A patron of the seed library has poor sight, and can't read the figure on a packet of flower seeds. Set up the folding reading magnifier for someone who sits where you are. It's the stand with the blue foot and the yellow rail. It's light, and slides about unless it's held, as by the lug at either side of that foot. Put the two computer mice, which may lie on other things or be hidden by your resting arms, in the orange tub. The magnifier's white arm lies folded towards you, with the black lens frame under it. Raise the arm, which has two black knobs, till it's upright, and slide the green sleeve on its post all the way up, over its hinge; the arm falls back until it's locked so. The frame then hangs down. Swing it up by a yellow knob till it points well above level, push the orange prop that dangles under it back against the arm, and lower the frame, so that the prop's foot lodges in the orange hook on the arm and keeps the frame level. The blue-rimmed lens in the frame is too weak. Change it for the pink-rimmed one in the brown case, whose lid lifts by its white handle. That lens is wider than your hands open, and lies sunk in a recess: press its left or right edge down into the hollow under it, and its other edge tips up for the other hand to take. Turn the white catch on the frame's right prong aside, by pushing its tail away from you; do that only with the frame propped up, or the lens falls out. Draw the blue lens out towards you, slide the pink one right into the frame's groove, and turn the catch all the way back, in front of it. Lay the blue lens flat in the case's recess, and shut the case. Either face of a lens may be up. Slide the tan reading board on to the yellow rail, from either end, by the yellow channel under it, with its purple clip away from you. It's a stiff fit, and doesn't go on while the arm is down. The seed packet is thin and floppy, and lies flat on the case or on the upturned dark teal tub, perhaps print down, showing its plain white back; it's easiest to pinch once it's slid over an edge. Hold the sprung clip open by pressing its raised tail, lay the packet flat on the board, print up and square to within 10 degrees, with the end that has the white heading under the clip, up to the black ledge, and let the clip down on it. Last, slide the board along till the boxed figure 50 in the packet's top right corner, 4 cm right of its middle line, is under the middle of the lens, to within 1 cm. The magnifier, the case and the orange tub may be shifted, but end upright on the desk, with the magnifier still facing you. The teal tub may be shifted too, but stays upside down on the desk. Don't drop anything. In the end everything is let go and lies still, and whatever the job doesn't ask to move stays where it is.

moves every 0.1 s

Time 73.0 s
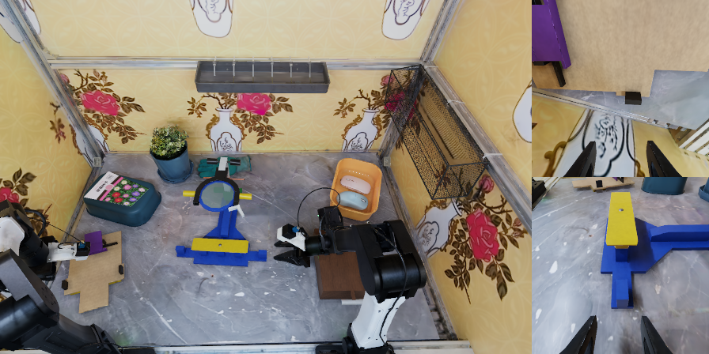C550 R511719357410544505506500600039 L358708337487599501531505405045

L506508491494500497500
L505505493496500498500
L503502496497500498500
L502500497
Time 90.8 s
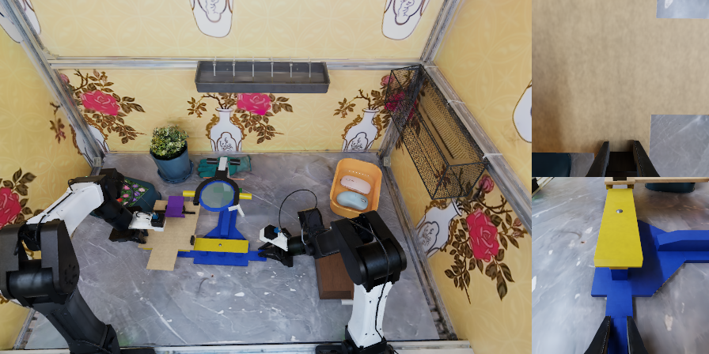C550 R499724359410544503504500600014 L413711364529596500496501400022

L500510499
L500510498
L500510496
L503510494497500499490
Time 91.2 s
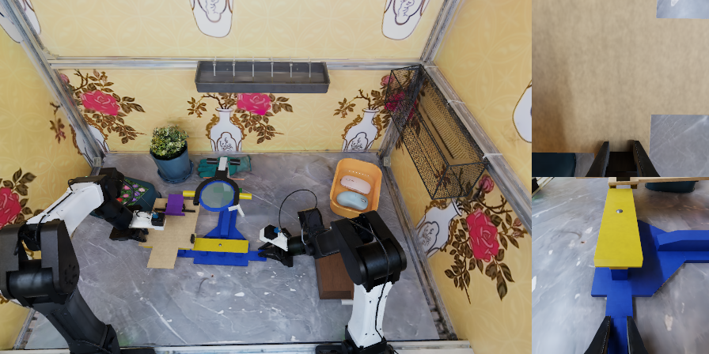C550 R499724359410544503504500600014 L413711365529596502496503400022

L506509494497500499490
L508508494497500499490
L510506496
L510506496
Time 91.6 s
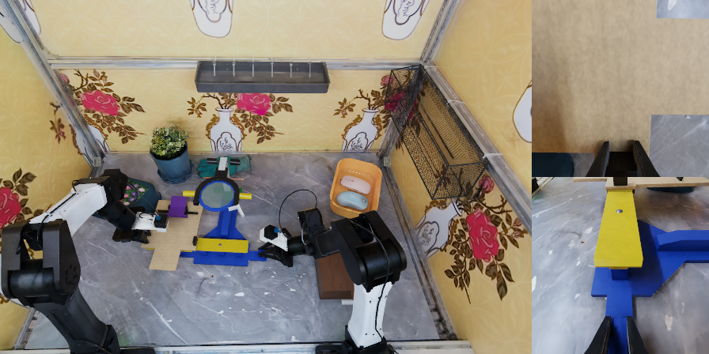C550 R499724359410544503504500600014 L415712365529596501494502400022

L509505496
L506505496
L504504496
L502504496
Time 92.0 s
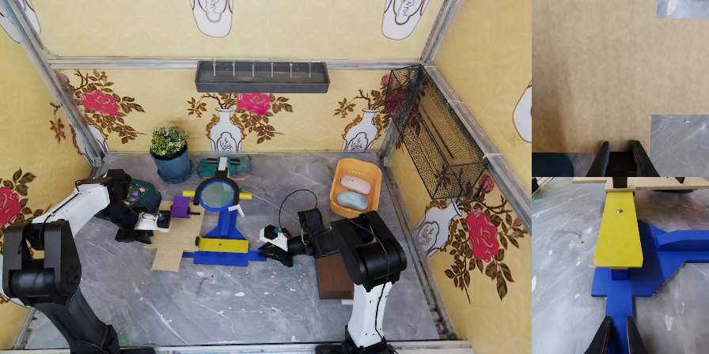C550 R499724359410544503504500600014 L417712365529596500494502400022

L502504496
L502504496
L502504496
L501504497
L500503498
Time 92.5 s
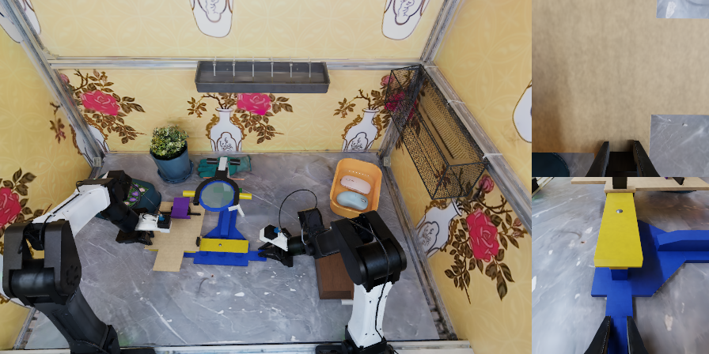C550 R499724359410544503504500600014 L418713364530595499496501400022

L500502499
hold
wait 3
L505501499
L512501499
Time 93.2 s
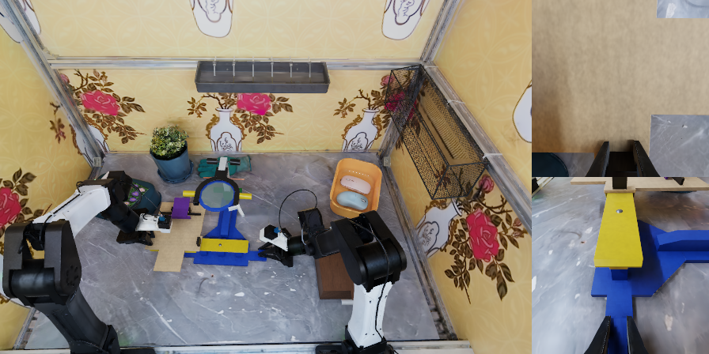C550 R499724359410544503504500600014 L418713364530595499496501400022

L517500499
L519499499
L518498498
L518498498
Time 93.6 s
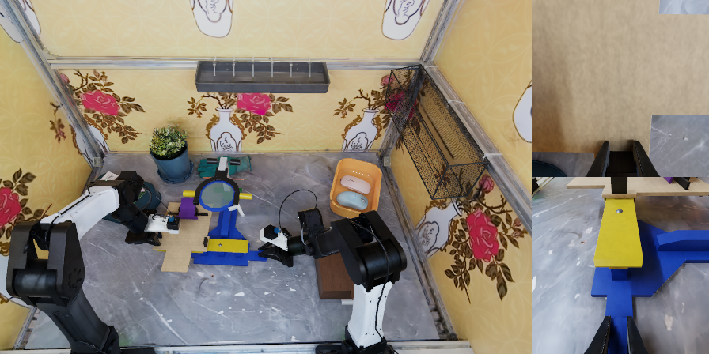C550 R499724359410544503504500600014 L424713364528596499495501400022

L521497498
L524497498
L526498498500500497490
L528498499500500496490
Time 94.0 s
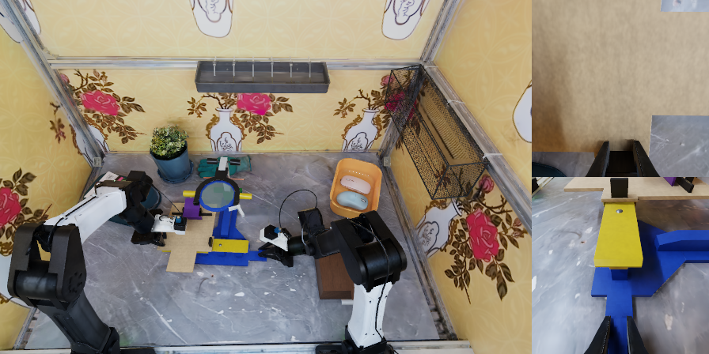C550 R499724359410544503504500600014 L427713363525597500496501400022

L531498499499500494490
L533498498499501493490
L534498498499501493490
L534499498499501492490
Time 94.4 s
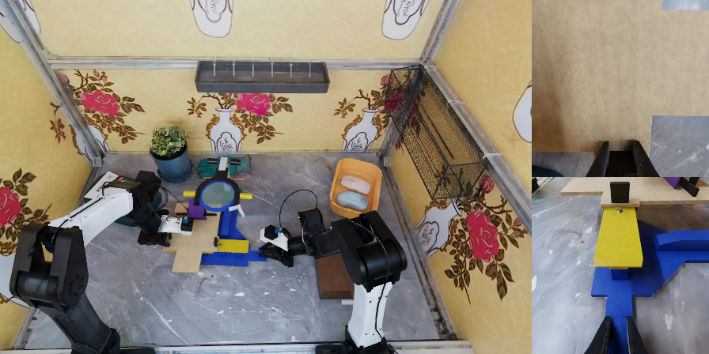C550 R499724359410544503504500600014 L431713363522598501497501400022

L533499498499502492490
L530499498498502491490
L531499498498502490490
L534499498498502490490
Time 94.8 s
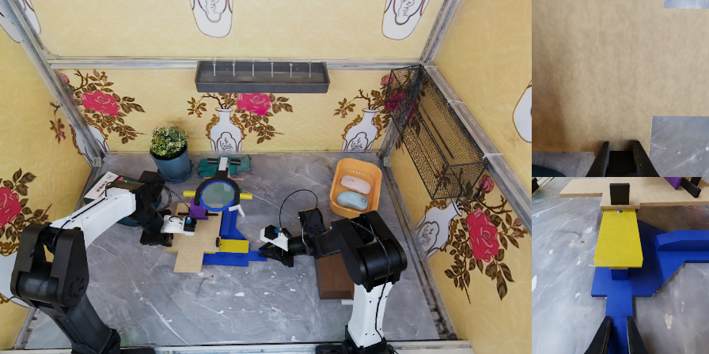C550 R499724359410544503504500600014 L432713363520598501498502400022

L537499498498502489490
L539499498498502489490
L540499498498502488490
L538499498498502487490
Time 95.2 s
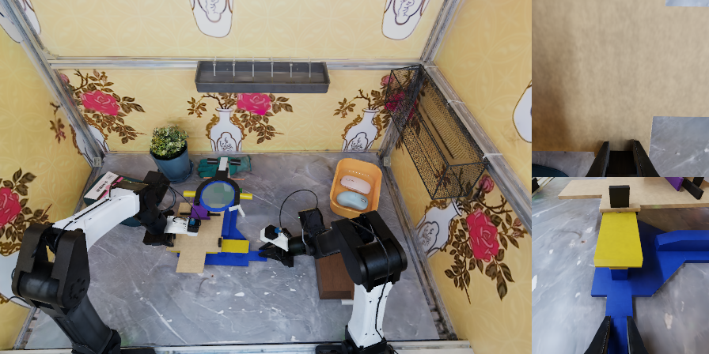C550 R499724359410544503504500600014 L434713363518598502497502400022

L534499498497502486490
L533499499497502486490
L532499499497502486490
L532499498497502486490
L532499499497502486490
L532499499497502486490
L532499499497502486490
L532499499497502486490
L532499499497502486490
L532499499497502486490
L532499499497502486490
L532499499497502486490
L500500500500500500490
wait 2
L502500500
L502500500500500499515
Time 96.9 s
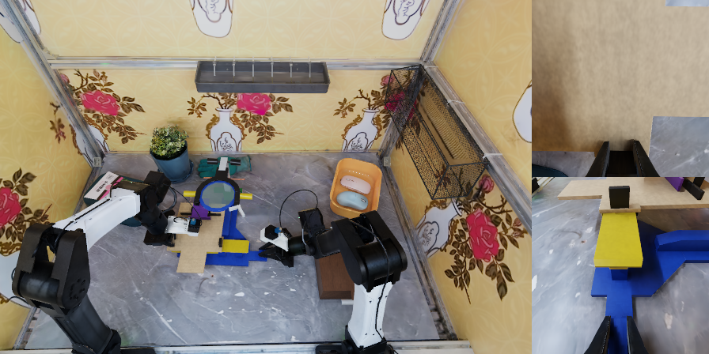C550 R499724359410544503504500600014 L434713363517598502497503400023

L502500500500500499515
L502500500500500499512
L501500497
L500500497
L500500497
L491491497
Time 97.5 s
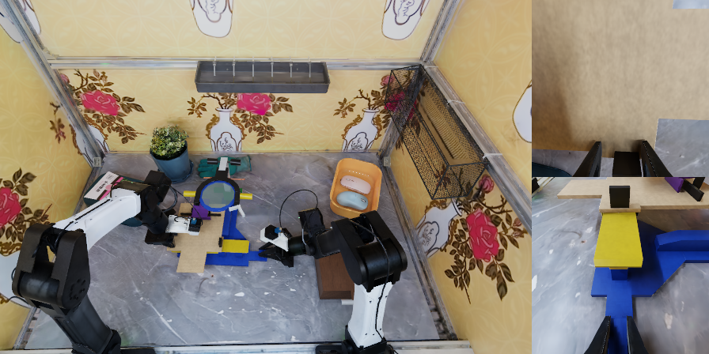C550 R499724359410544503504500600014 L434713364518598504497504400035

L482481497
L470478498
L461474504
L471474506505499493500
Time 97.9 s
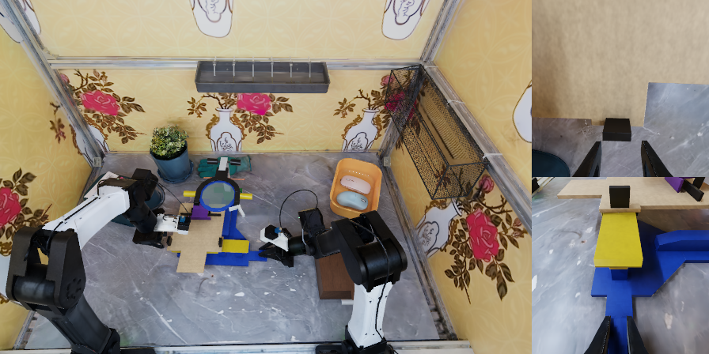C550 R499724359410544503504500600014 L426709362518598500500500400036

L484477505506498486500
L496479504507496481500
L500482503507495478500
L502487503507494477500
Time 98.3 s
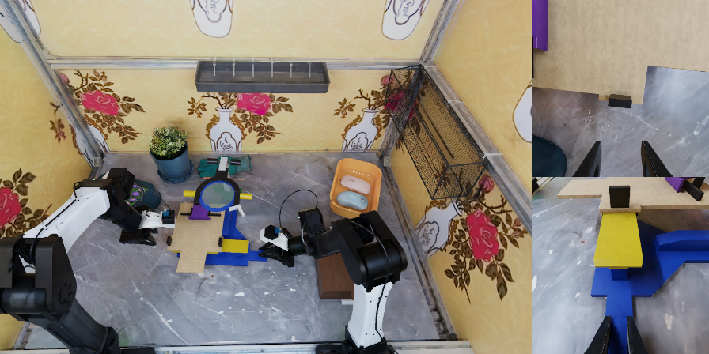C550 R499724359410544503504500600014 L422705362534594505508503400036

L502488506509493476500
L503490508510493475500
L503490510511493475500
L502491512512493475491
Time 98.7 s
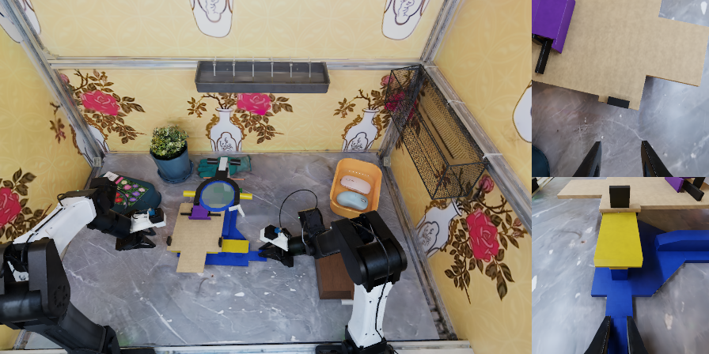C550 R499724359410544503504500600014 L422706360553584512520502402034

L502491512513493476491
L501491513513492476482
L501491513513492476482
L499493514514492476485
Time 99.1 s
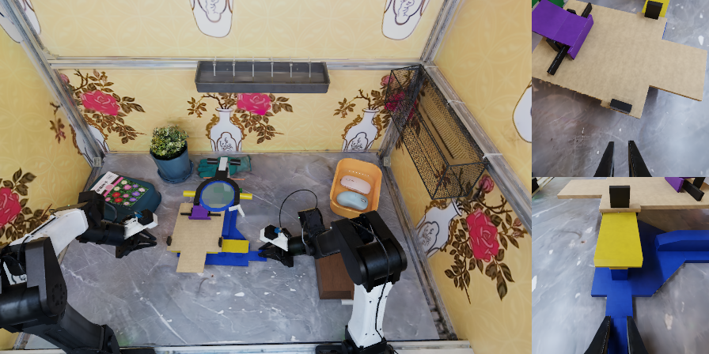C550 R499724359410544503504500600014 L422708360569569522530501404010

L498496513513491476490
L498499513512491477493
L498501513511492479500
L497501514510493482500
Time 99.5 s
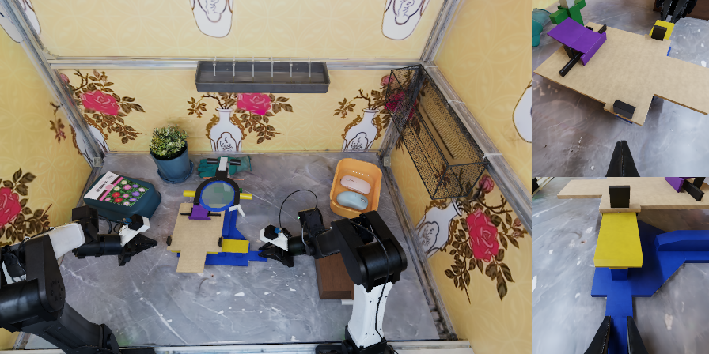C550 R499724359410544503504500600014 L423710360579552533539500408000

L496500513509494484500
L495499513509495486500
L495500512508495487500
L494502510508495488500
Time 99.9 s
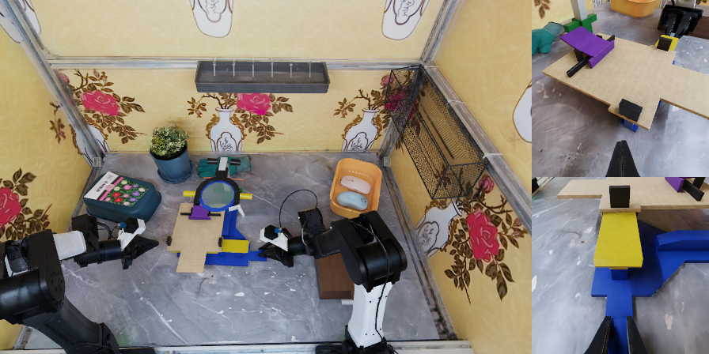C550 R499724359410544503504500600014 L423712361583540539544498410000

L494501509507496490500
L494498509506497493500
L494495510506498496500
L495494508505498497500
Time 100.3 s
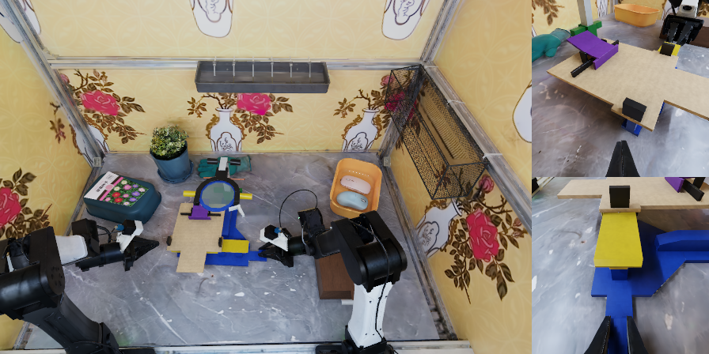C550 R499724359410544503504500600014 L423713362584534542546497411000

L495496506504499498500
L495497505503499498500
L496498504503499499500
L497498504
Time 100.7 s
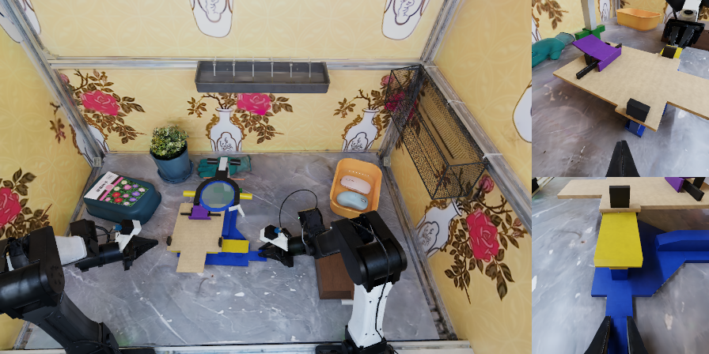C550 R499724359410544503504500600014 L422712363584532544547498412000

L498498503
hold
hold
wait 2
L505500501
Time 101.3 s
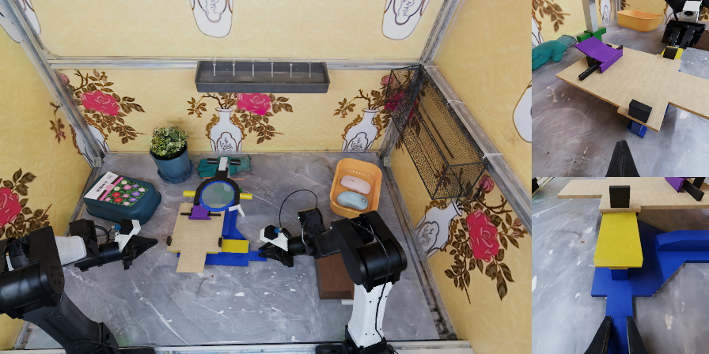C550 R499724359410544503504500600014 L422712363584531544547499412000

L509499502
L515499501
L519499498
L522498499
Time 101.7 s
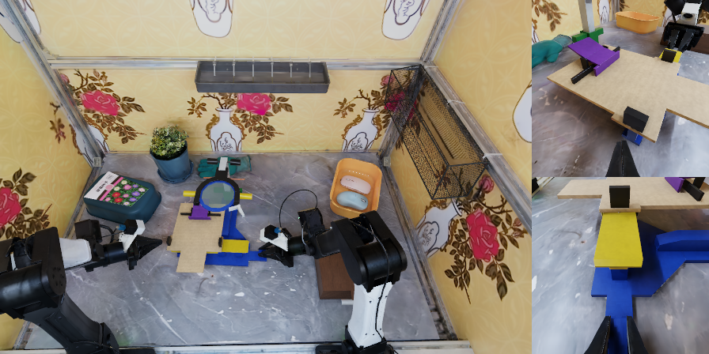C550 R499724359410544503504500600014 L426713363585530543546496411000

L522496501502499503500
L520497503502498504500
L516497505502497504500
L515497505502497503500
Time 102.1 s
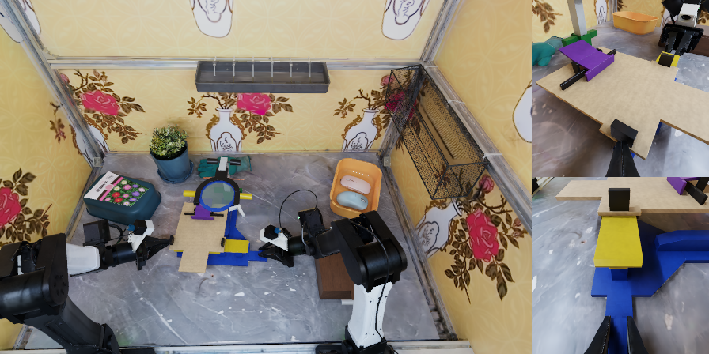C550 R499724359410544503504500600014 L432713363585531543547496412000

L511497503502498503500
L510497502502499503500
L510497501502499503500
L512498500502499503500
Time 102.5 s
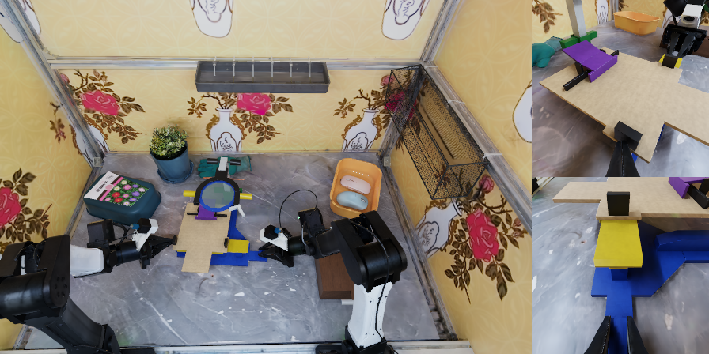C550 R499724359410544503504500600014 L434712364584531544547496412000

L513498499502499502500
L513498499502499502500
L509498500502499502500
L506498500503499502500
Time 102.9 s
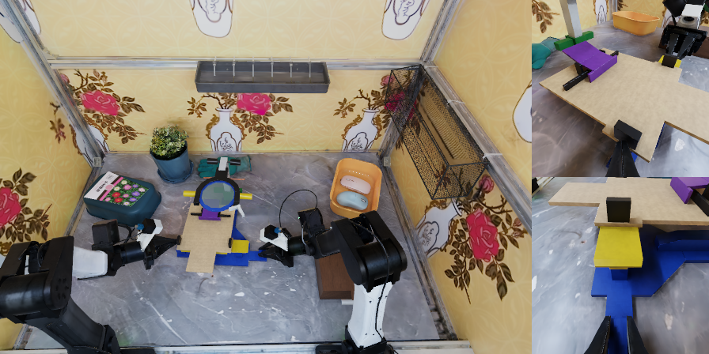C550 R499724359410544503504500600014 L437712364584531544547496412000

L504498500503499502500
L504498499503500502500
L504498500503500503500
L504498500503500503500
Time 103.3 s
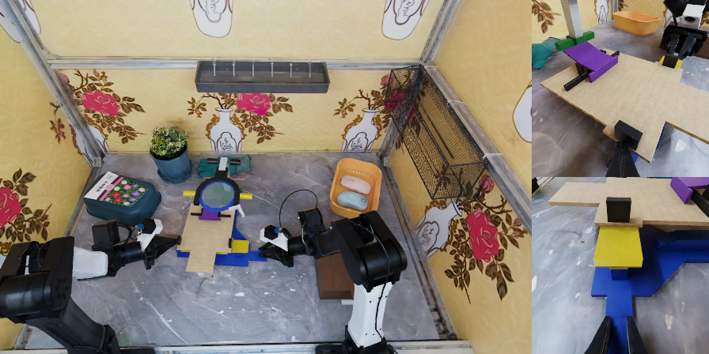C550 R499724359410544503504500600014 L437712364584532545548497412000

L504498499502500502500
L502498499
hold
hold
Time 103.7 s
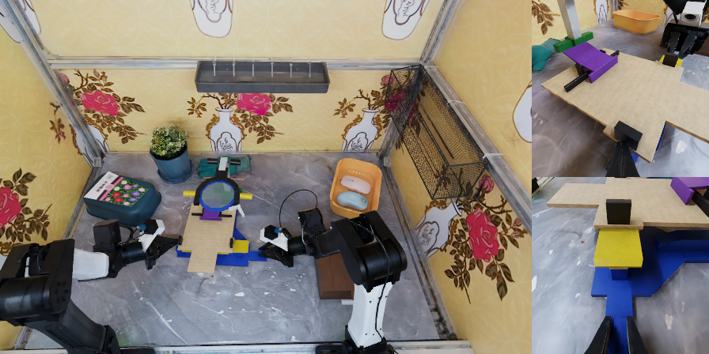C550 R499724359410544503504500600014 L438712364583532545548499412000

hold
hold
R499500500500500500522 L493495496
R499500500500500501522 L485490492
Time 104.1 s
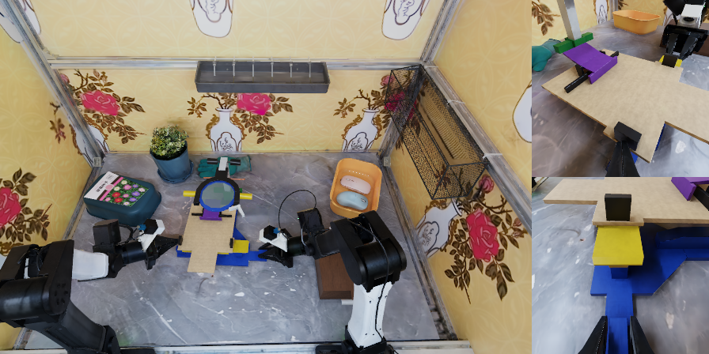C550 R498726358411546503504501600027 L437711363583532545548499412000

R500498500501500502515 L479487488
R502493504502500503500 L475486487
R502492504503500503500 L474491496496494497500
R501491504503499503500 L474496503492488494500
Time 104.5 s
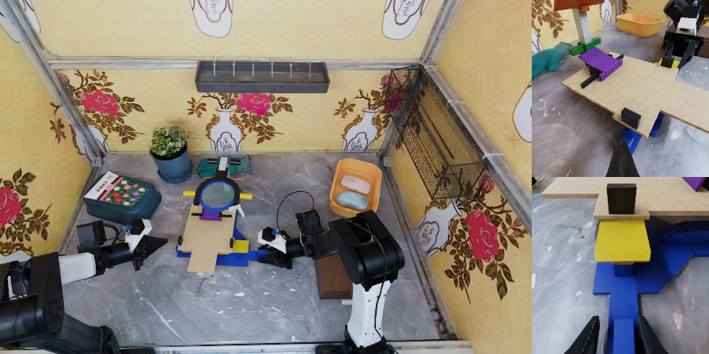C550 R498727358412547503505503600035 L430707361581532549552500414000

R512486503503499503500 L473499508490483492500
R522481501503499503500 L471500512489479490500
R530476499503498503500 L468499516489476490500
R531474495502497502500 L465498520490474491500
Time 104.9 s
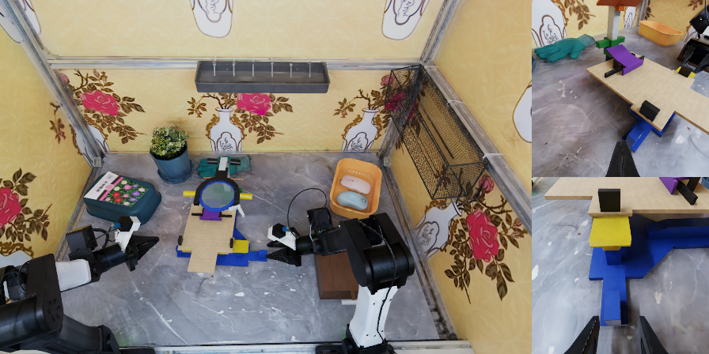C550 R506723360412546507508501600035 L423707363574530560565485426000

R518481493501496502500 L463497522490473492540
R507488491500495502500 L462496522490473492540
R499493491499495502500 L461497522490472492540
R497493494500496502500 L461498522490472492540
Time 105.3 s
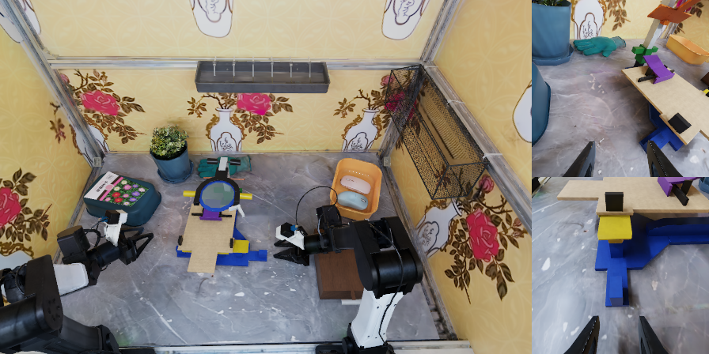C550 R511721359412546505507501600035 L414706368561531572579472445055

R497492497501497502500 L460499521490471492540
R497491499501498502500 L459499520490471492525
R497492499501498502500 L458499520490471492509
R498493500 L456498520490470493500
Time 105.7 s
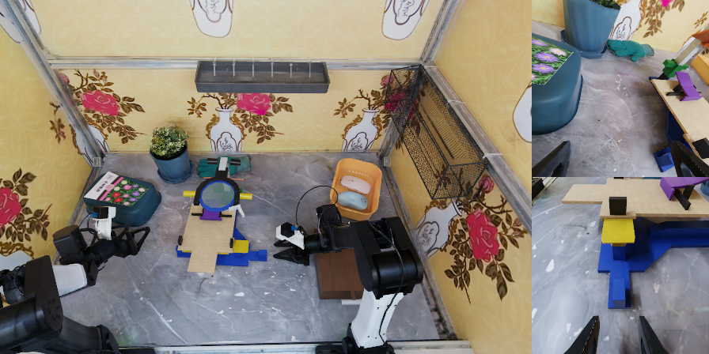C550 R510720358411545504505501600035 L406707372546536581586460469089

R498496500 L455496521491470493500
R499498500 L453494523491470494500
L453494523491470493500
L453496521490469493500
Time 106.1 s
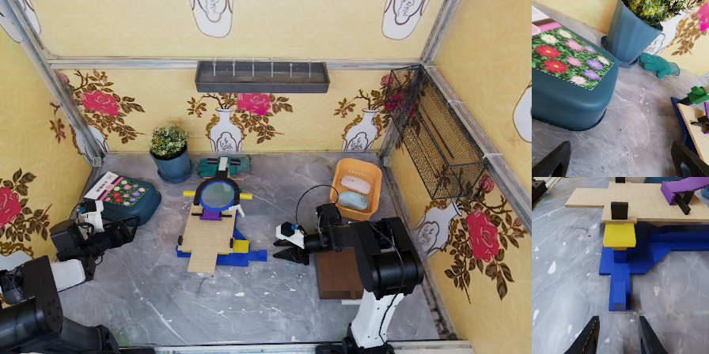C550 R510719358411545503504501600035 L397706378528541587587452495089

L454499519489469492500
L455500517489470492500
L455501517488470492500
L457503516488470491500
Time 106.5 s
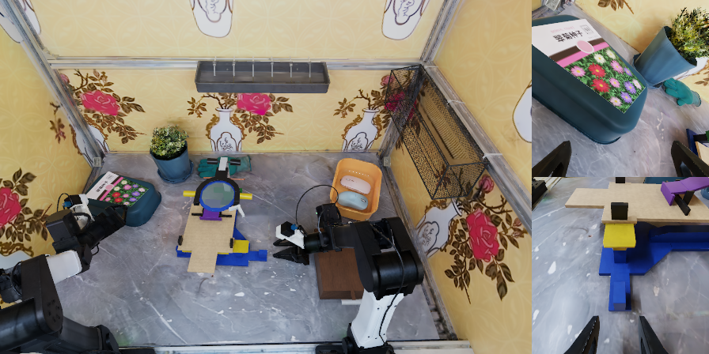C550 R510719358411545503504501600035 L386704383508547588581446521089

L458506515487470491500
L458510513486470491500
L458511512486470491500
L458510511486470491500
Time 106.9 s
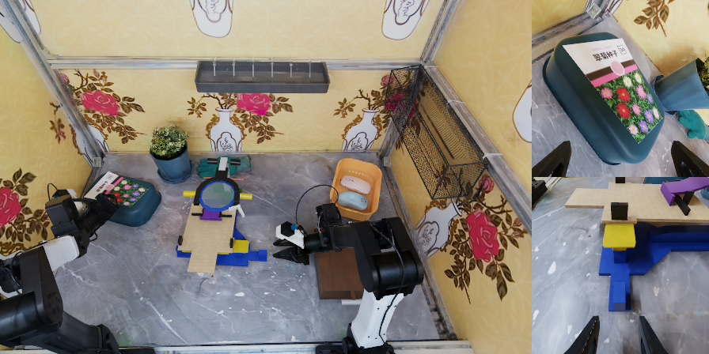C550 R510719358411545503504501600035 L377703388492555583568442545089

L458510510486470491500
L458510509486471491500
L468511504488478494500
L470512501488479494500
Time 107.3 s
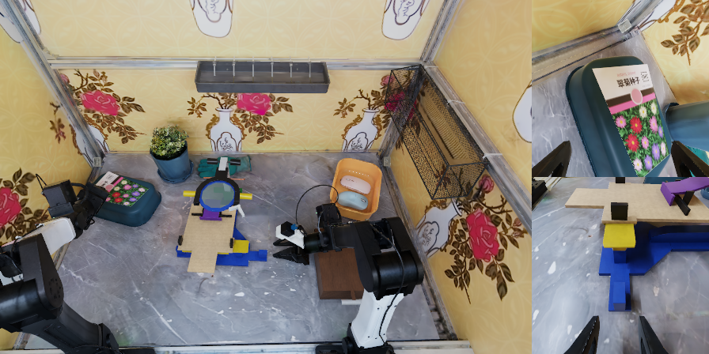C550 R510719358411545503504501600035 L369702392480563575551442563089

L472513500488480495500
L472511502489480495500
L477510500492485497500
L480510498492486498500
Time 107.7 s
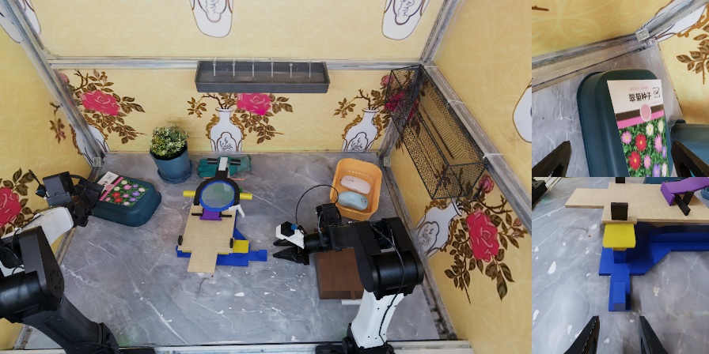C550 R510719358411545503504501600035 L364703394474569568539443573089

L481511498492487498500
L479509501492487499500
L480507502493488499500
L480507501493488499500
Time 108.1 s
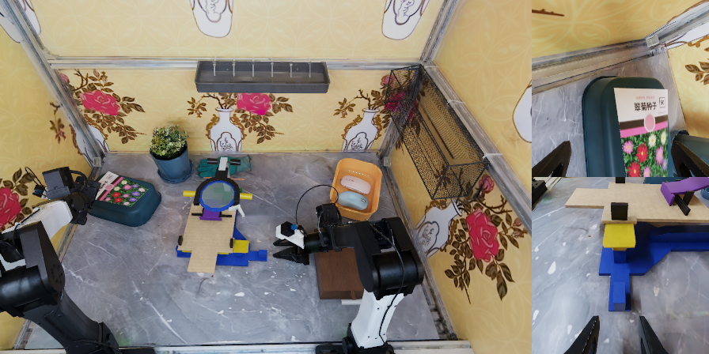C550 R510719358411545503504501600035 L361703395471572563531445578089

L481508500493489499500
L483509499493490500500
L485509497494492501500
L487509496494494501500
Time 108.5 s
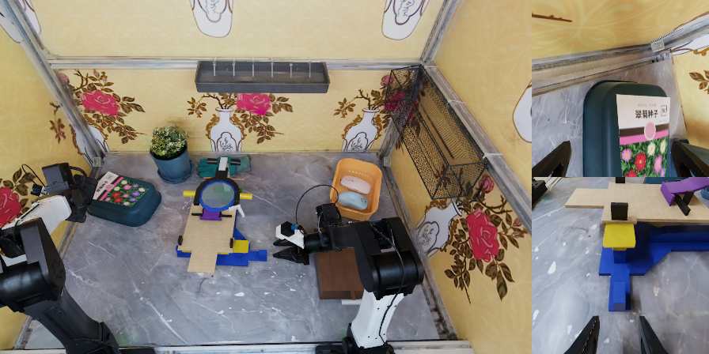C550 R510719358411545503504501600035 L360703396469574559525446580089

L488508496495495502500
L488507498496496502500
L488507498496496502500
L489506498497496502500
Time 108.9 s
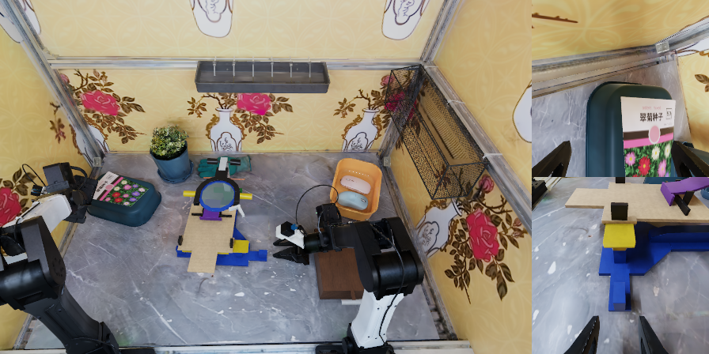C550 R510719358411545503504501600035 L359705395468576557524448582089

L492503498498497502500
L495501498
L497499500
hold
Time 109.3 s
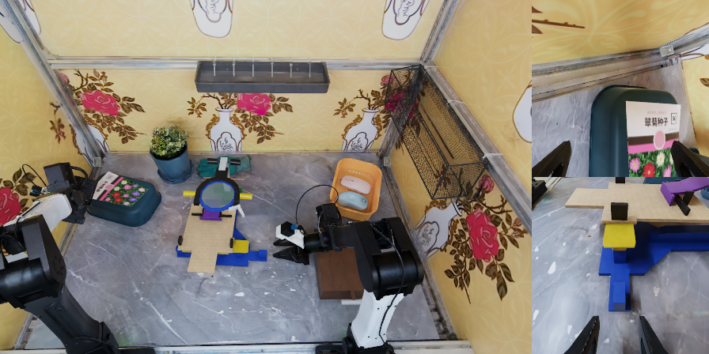C550 R510719358411545503504501600035 L358705395466576555523450583089

hold
hold
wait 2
L502510509
L503520517501501499500
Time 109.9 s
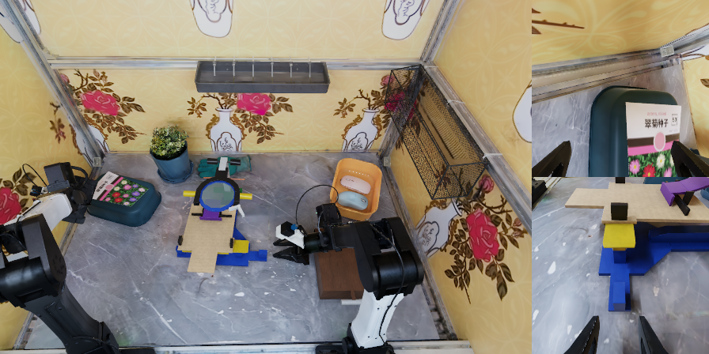C550 R510719358411544503504500600035 L357707396466577555523451584089

L505527526
L507527530502502500500
L508516525504502501500
L506507518505502501500
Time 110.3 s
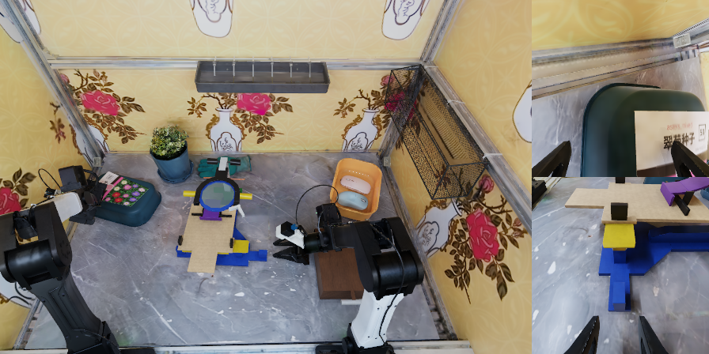C550 R510719358411544503504500600035 L358718401468579553523452585089

L502502510505501501500
L501504507504500501500
L502506504
L503507502
